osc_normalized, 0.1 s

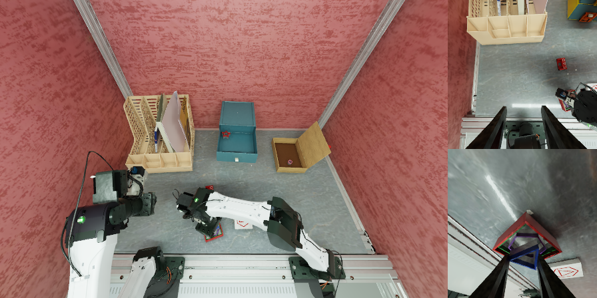R 131 102 46, -11 -9 -99, 89 -45 -6, 40. L 177 321 234, 51 0 -86, 1 -100 1, 56. Camera -47 59 799, 63 -1 -78, 0 -100 1

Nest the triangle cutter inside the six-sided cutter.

[0.006, 0.004, -0.003, 0.000, 0.000, 0.000, 1.00, 0.000, 0.000, 0.000, 0.000, 0.000, 0.000, -0.21]
